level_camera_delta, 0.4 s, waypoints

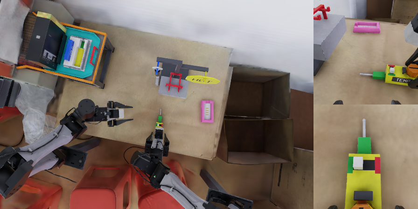R 4 979 -82, 9 71 70, 99 -1 -12, 54. L -115 877 17, 95 31 4, 4 0 -100, 46. Camera 1010, 0 100 6, 100 0 0

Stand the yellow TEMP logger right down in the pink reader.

R497496509500500502499 L500499499499501500501
